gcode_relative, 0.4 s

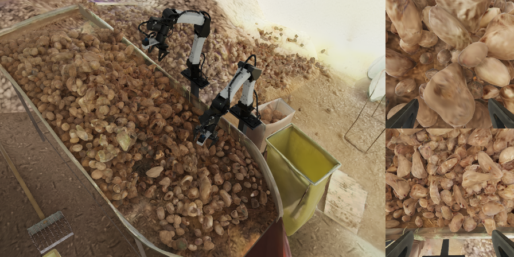R 275 -276 312, 48 -1 -87, -2 -100 0, 94. L 392 264 112, 50 1 -86, 35 -91 19, 88. Camera 1114 997 1516, -42 -47 -78, -75 66 0

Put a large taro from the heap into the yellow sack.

T2 G91 G1 X1.6 Y1.1 Z-2.9 A0.4 B0.1 C0.3 S46.5
